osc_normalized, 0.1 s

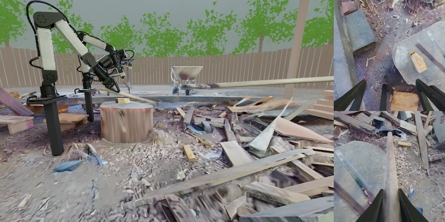R 340 -163 314, 67 -9 -74, 1 -99 12, 29. L 307 266 396, 34 -1 -94, 11 -99 5, 93. Camera 523 -1158 404, 12 97 -22, 99 -12 0

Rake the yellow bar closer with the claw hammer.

[0.051, -0.060, 0.002, 0.002, 0.007, -0.002, 1.00, 0.000, 0.000, 0.000, 0.000, 0.000, 0.000, -0.99]
